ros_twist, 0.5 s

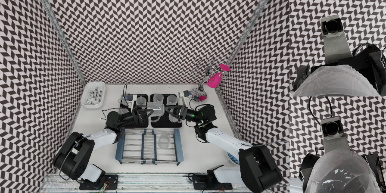R 280 -53 309, 22 96 15, 61 -1 -80, 91. L 279 26 301, 23 -94 27, -75 1 66, 74. Camera -112 52 887, 63 0 -78, 0 -100 0

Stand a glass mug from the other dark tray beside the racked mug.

right_twist: {linear: {x: -0.004, y: 0.022, z: 0.002}, angular: {x: 0.01, y: -0.02, z: 0.02}}
right_gripper: {position: 0.091}
left_twist: {linear: {x: 0.000, y: 0.000, z: 0.000}, angular: {x: 0.00, y: 0.00, z: 0.00}}
left_gripper: {position: 0.033}
